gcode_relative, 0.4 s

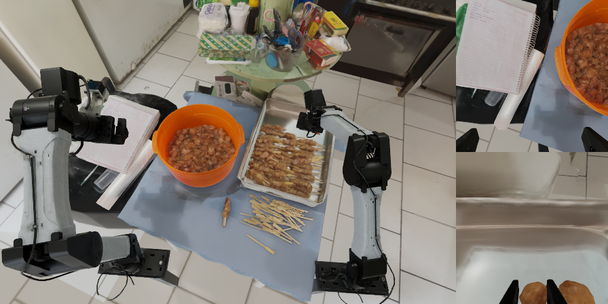R 574 -258 24, 51 -13 -85, -23 -97 1, 27. L 276 390 307, 48 3 -88, 1 -100 -3, 95. Camera -105 41 853, 53 3 -85, 7 -100 1

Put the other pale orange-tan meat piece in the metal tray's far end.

T1 G91 G1 X0.3 Y0.3 Z-7.6 A-0.3 B0.0 C0.0 S21.8
